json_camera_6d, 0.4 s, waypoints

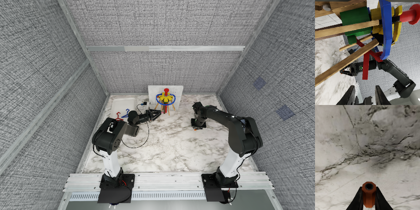R 296 182 832, 0 61 79, 99 10 -8, 17. L 14 55 740, 94 -31 13, -2 -43 -90, 32. Camera 796, 0 -64 -77
{"right": {"position": [0.296, 0.182, 0.832], "rotation": [0.132, -0.784, 0.607, 0.991, 0.103, -0.082], "gripper": 0.017}, "left": {"position": [0.014, 0.055, 0.740], "rotation": [-0.337, -0.846, 0.414, -0.018, -0.434, -0.901], "gripper": 0.032}}

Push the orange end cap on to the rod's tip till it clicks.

{"right": {"position": [0.227, 0.164, 0.842], "rotation": [0.003, -0.787, 0.617, 1.000, 0.020, 0.021], "gripper": 0.000}, "left": {"position": [0.014, 0.055, 0.740], "rotation": [-0.337, -0.846, 0.413, -0.019, -0.432, -0.902], "gripper": 0.033}}
